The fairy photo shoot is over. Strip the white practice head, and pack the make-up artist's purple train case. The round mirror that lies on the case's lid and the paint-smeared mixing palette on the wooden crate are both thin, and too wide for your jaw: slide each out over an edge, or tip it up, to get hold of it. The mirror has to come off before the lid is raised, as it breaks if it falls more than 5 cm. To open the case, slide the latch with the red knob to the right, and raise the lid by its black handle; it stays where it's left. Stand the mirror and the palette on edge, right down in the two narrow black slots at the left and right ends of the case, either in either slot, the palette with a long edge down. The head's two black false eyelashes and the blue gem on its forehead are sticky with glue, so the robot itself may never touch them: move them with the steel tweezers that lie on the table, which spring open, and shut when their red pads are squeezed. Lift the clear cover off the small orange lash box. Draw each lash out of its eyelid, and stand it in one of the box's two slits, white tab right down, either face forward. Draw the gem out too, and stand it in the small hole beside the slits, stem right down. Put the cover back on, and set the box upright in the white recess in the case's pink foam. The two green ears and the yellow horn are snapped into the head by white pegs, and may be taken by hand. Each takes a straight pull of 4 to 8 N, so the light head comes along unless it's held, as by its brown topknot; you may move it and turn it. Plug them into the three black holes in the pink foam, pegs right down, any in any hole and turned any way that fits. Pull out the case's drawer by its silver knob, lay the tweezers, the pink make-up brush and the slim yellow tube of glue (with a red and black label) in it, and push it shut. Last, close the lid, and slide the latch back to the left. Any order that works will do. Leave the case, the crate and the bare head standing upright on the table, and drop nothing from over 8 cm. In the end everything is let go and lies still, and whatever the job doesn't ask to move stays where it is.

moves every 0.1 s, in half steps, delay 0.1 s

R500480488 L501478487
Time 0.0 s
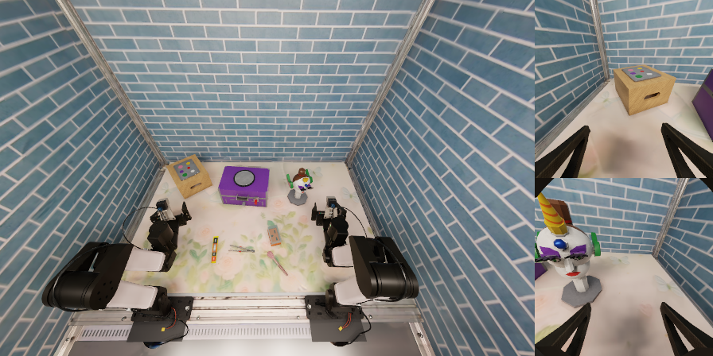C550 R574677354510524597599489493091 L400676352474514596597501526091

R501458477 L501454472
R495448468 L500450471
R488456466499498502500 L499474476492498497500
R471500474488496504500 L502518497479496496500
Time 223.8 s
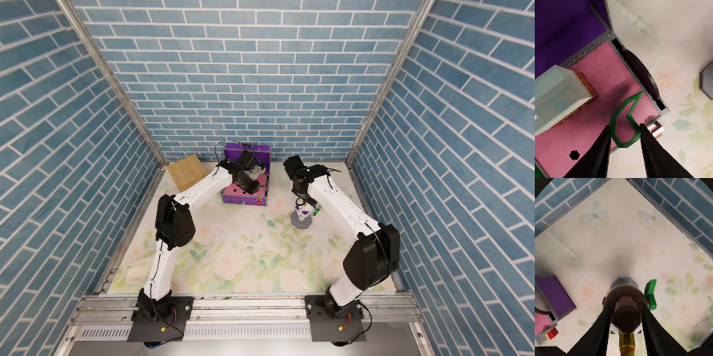C550 R550657350531587537575501434039 L486679377530591529576496435036

R496504500
R496504500
R497504501
R497502501
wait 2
R498474499
R498444499498498503500
R498428499492482505500
R501430498484466506500
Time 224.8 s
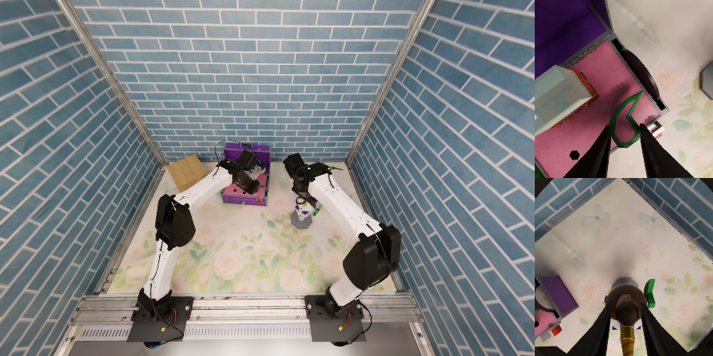C550 R550652351530587539576503435039 L486679377530591529576496435036

R502462489471442505500
R504484486463424505500
R499496487465410506500
R490494489470400509500
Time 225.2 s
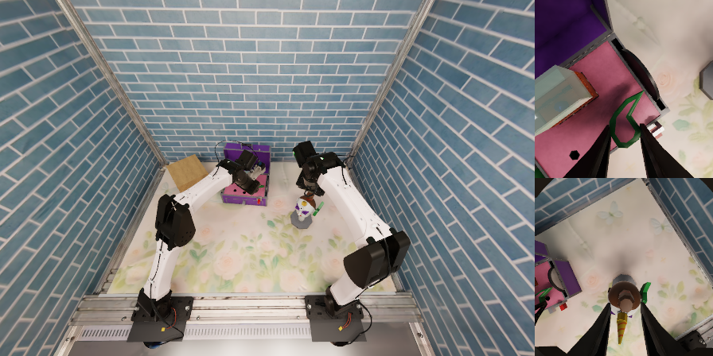C550 R552645352518592536589500454039 L486679377530591529576496435036

R484490492481396511500
R478484493490394515500
R478486493496418514500
R480484494502440511500
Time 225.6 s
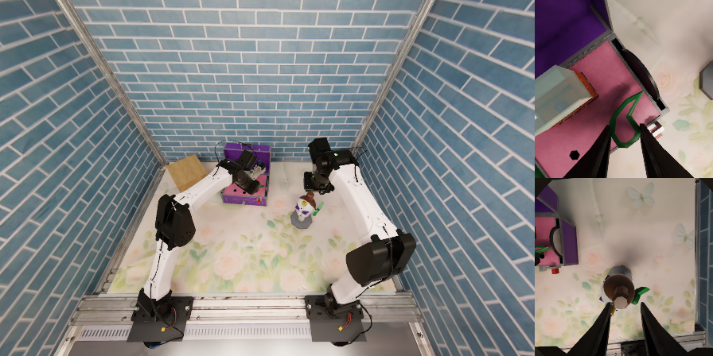C550 R553646353500596528600501497039 L486679377530591529576496436036

R483482494505460510500
R486482496506470509500
R492484497508468510500 L500504504
R494486498508462510500 L498508506501500498490
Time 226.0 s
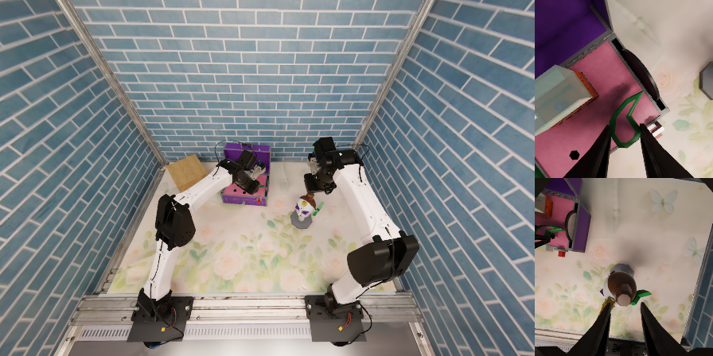C550 R552646353493596526598503517039 L486679377530591529576496436036

R494484498516442513500 L500512504
R491482499524424515500 L499516502
R487488499531410518500 L496522500
R482494502537402519500 L495524497
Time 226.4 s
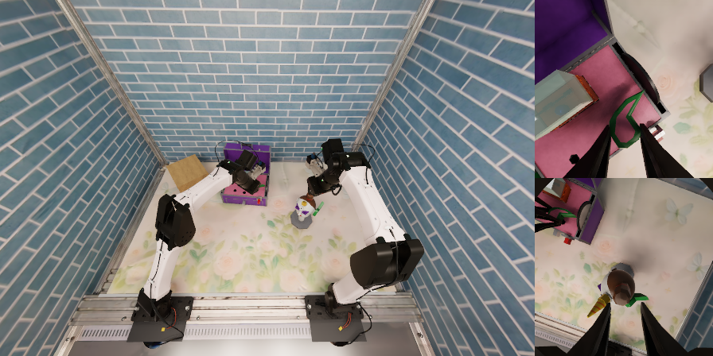C550 R554647354483595526591505540039 L487680378531590530576496436036

R477500506534420517500 L497520498
R474502507528438516500 L497522498
R474492507523460512500 L495518497
R480482506517476511500 L495516497
